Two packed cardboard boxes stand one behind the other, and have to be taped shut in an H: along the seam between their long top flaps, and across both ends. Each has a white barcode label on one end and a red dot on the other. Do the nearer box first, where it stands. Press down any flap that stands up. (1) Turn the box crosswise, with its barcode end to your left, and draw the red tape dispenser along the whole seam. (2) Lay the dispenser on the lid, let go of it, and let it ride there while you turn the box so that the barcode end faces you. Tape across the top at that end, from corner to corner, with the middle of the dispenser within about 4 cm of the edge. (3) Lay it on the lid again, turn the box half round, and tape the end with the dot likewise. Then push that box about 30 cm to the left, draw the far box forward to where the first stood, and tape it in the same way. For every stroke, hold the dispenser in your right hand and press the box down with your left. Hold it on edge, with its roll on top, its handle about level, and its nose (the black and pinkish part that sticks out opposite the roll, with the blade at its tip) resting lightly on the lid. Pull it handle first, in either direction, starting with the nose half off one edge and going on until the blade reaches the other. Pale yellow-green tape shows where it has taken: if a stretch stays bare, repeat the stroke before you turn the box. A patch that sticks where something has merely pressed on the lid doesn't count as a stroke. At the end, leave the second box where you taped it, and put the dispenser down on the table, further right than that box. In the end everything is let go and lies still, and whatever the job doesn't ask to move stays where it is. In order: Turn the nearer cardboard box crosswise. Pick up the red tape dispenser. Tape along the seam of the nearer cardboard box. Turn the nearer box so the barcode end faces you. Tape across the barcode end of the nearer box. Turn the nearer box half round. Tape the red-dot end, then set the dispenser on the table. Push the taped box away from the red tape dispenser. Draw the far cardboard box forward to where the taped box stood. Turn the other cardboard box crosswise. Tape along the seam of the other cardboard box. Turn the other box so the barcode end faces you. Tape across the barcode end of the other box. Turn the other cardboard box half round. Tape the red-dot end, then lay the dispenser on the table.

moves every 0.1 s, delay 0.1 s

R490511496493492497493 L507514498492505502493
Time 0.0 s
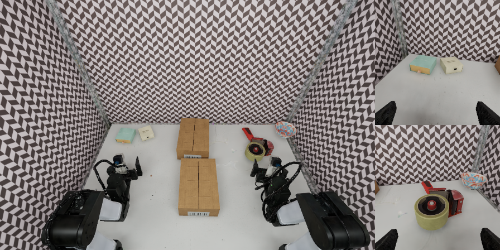C546 R588681368516510598599502484095 L427683373486511598599497515095

R481523493486484495493 L514527497484509503493
R468530481480473491479 L528535494475516506479
R460534469476466489483 L540535493470522508483
R453534459476463487473 L553528495470527509472
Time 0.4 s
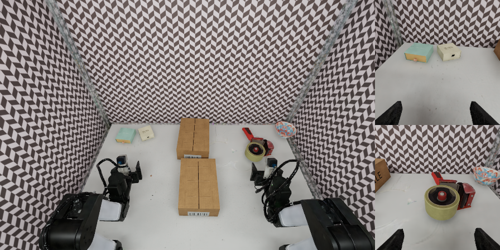C546 R582685366501520598600497499076 L430690371492525596600501508077

R448535453476462487481 L561529494469529510481
R446537448477462487472 L566531492468530511471
R444538445478463487481 L567531489469530512480
R443536443479463488471 L565528488470529512469
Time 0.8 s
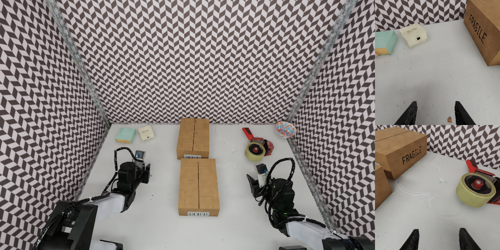C546 R568688355472537589593489534041 L449694372514548587597509479040

R445534443480463489480 L562530486469529512480
R448530443481462490479 L557529484469529512480
R449523445483461491489 L553525482469529511490
R451512451484460494490 L545519486473527508490
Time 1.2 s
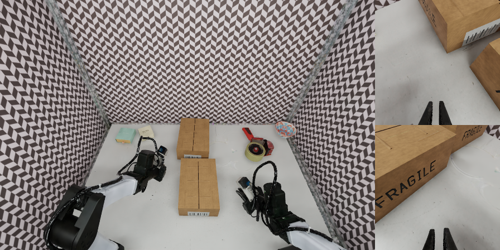C546 R551698339447555564572490568007 L469699372530570565586510450006

R454506455485460496500 L539514489476524506500
R467501471488470498500 L525509493484516503500
R477499482491479499500 L515504496491510501500
R488496491495488500500 L507503493494506500500
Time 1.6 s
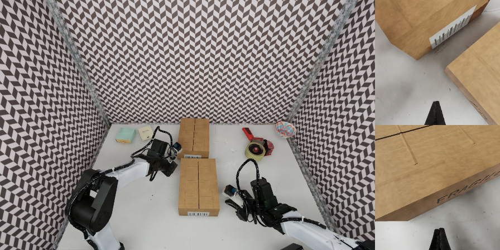C546 R538700329433565535545499589000 L480701373537581545574504433000

R492496494498492501500 L505503495496504500500
R495496495499495501500 L505502497497503500500
R495496496499496501500 L505502498498503500500
R496496497499496501500 L505501498498503500500
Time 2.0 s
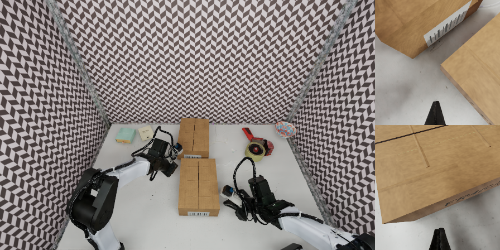C546 R537700328431567529540501592000 L480701372537583542573502432000

R495495497500497502500 L505501498498503500500
R496495498500497502500 L504500498
R497497499 L503501498
R499497500 L502501498
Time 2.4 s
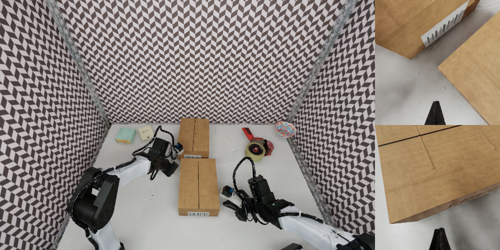C546 R536700327430566527537502593000 L481701371538583541572501430000

R499498501
hold
hold
hold
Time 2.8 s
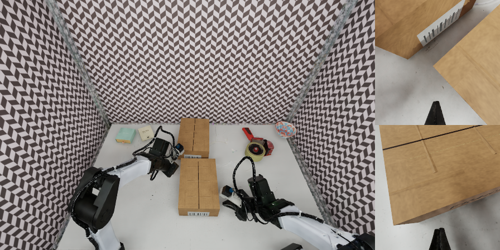C546 R535699327429566526536502593000 L482701371538584539571501430000

hold
R498500503500502500500 L500499503501493500500
R496499505501503500500 L500499505501487499500
R489498507501505500500 L504500504501481499500
R485497511501506500500 L507500504501477500500
R480496511502511501500 L511502503500483501500
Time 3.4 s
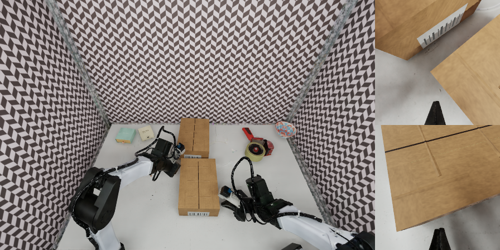C546 R533699326429566525536503593000 L484701371536583542576500435000

R478496512502515502500 L513504504499491502500
R473494506503519504500 L514503512499502502500
R470494503503522506500 L519503514498512502500
R469496500503523506500 L523503512497518502500
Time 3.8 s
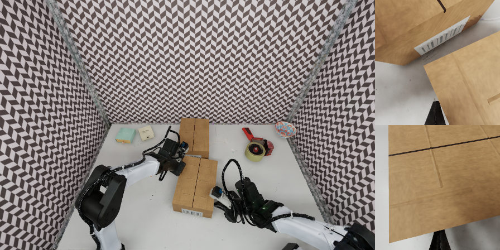C546 R523699325431566531542502591000 L490701375532584544580501439000

R471498500503523506500 L526504508496521502500
R473499502502524506500 L529504503496522503500
R475498504503524506500 L532505499495523503500
R474494507503523507500 L537505493495523503500
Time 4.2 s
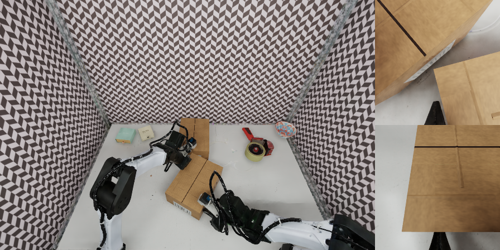C546 R513701319435566538551502586000 L497701380537585538569502427000

R472489511505523508500 L539506488495524503500
R471486514506523508500 L539507483495524503500
R472486514506522508500 L538508479494523503500
R473488516506522508500 L536510476494523503500
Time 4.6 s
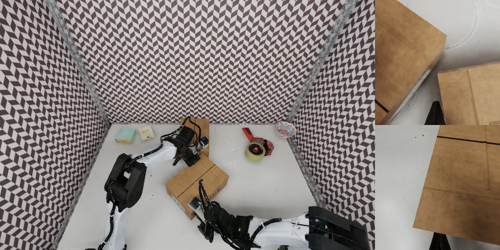C546 R502702317441565547563501578000 L511700381543586528549504413000

R475489517506522508500 L535510473494523504500
R475489520506522507500 L534510469494523504500
R476489521506521507500 L534511466493523504500
R478490523506520506500 L531511463493522504500
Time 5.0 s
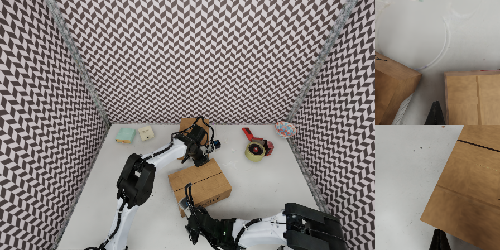C546 R492702319445562556573502569000 L523699377546587519529506404000

R482492523505519505500 L528511463493520504500
R490495519504516503500 L518512468494515504500
R496497516504514502500 L511513474494511504500
R505499505504512500500 L504512490495506503500
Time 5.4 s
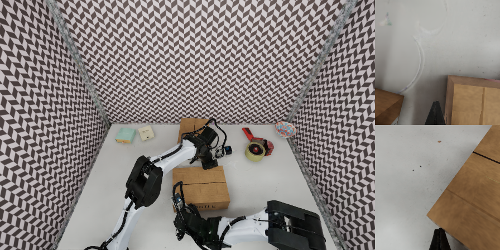C546 R485700322449559562578503562000 L531698371548587512514506401000

R511502496503510498500 L500510504497503501500
R520495486502508495500 L494496516504501495500
R526488479502507494500 L487479526511499490500
R538468484502505494500 L471458528519495483500
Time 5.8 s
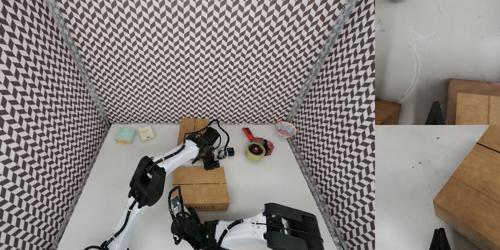C546 R486701318453561563580501559000 L533700372549587510509506401000

R547452491502504495500 L457433530527491476500
R555452515501504495500 L445418523532488472500
R558463533501503494500 L443412520535486469500
R559484553500503492514 L438434505531481472500
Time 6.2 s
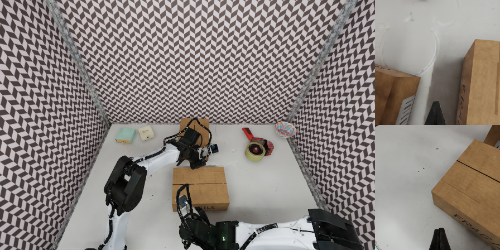C546 R495683316451560563580503560000 L516692375559576528521519404000

R556497560499502490508 L433459491524477476500
R552505562498501489511 L436486469514471486500
R547505562498500490500 L439498457508466494500
R545501563498500492512 L456497448505464506500
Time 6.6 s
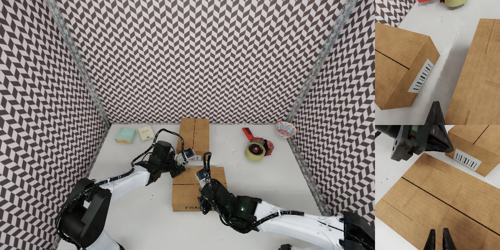C546 R513679337460564565585500552011 L494687366561560552544529415000

R542496565498500493508 L472495441504464515500
R541496566497500494513 L494491441505469521500
R543499565496501493509 L499497442505470526500
R546501563495502493513 L506501450505475527500
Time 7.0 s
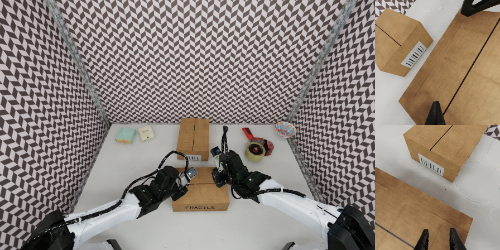C546 R530678360468569565588497547026 L496684343543564564554539426000

R548503561494502493508 L513494460508480525500
R550504560493503494513 L509494476508485517500
R552506558492504495509 L504496487507489511500
R553510556492505496513 L493497499506491505500
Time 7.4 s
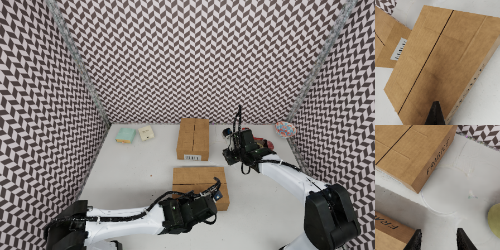C546 R548678385476574562592496540044 L508685326523569568548553430000

R554513554491505496508 L491495505505493502500
R555519552490506497512 L492494506505494500500
R556523552490507498508 L493494505505495500500
R556532549490507499508 L494493505505495500500
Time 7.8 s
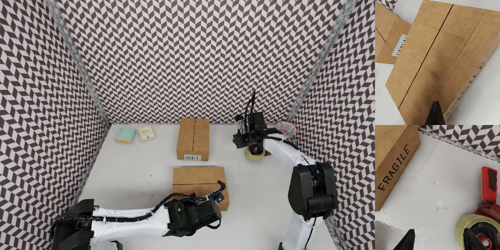C546 R564680403482578560594497534057 L507685326520569569549554432000

R555538547490508500500 L494494506505495500500
R550542541491507501500 L494494506505495500500
R544543537492507501500 L494494506504496500500
R532534526494505501500 L494495505504496500500
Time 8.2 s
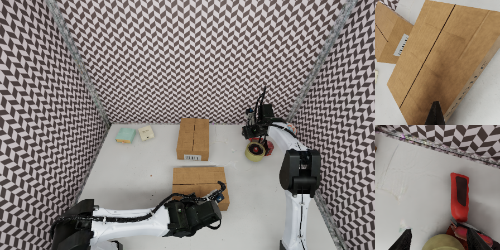C546 R581689420486582556597500525063 L507684326519568571550555433000

R522525518497504500500 L496496503502498500500
R511515506498502499500 L497497502
R506508502 L498498501
R505506501
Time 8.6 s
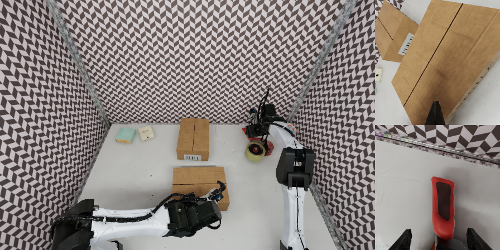C546 R587695426487583554598501522063 L506684327517566573551557436000

R505506501
R505508500
R505508500
R505508500
R505507500
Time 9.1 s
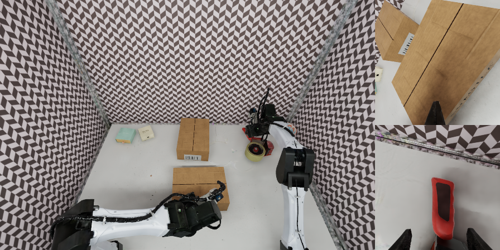C546 R587695426487583554598501522063 L506684327517566573551557436000

R505504500
R504501500
R503499501
R502499501 L500502499
